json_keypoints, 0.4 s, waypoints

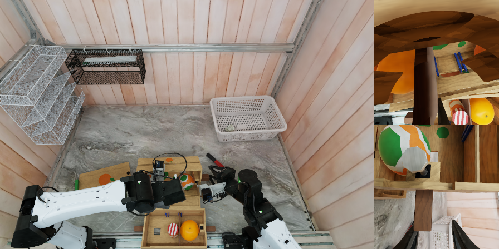R 227 -166 162, 71 60 -36, 45 1 89, 43. L 143 34 173, 44 -3 -90, -11 -99 -3, 3. Camera -119 -62 882, 63 -1 -77, -2 -100 0
{"right": {"points": [141.5, -237.5, 205.2, 213.1, -165.9, 133.5, 241.3, -165.4, 190.0]}, "left": {"points": [90.3, 36.7, 280.9, 141.8, 22.1, 172.8, 144.3, 45.1, 173.4]}}

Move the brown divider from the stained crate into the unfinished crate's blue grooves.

{"right": {"points": [117.4, -230.1, 204.4, 194.9, -167.0, 130.6, 225.0, -170.6, 187.0]}, "left": {"points": [90.3, 36.7, 280.8, 141.8, 23.7, 172.8, 144.0, 43.5, 173.3]}}
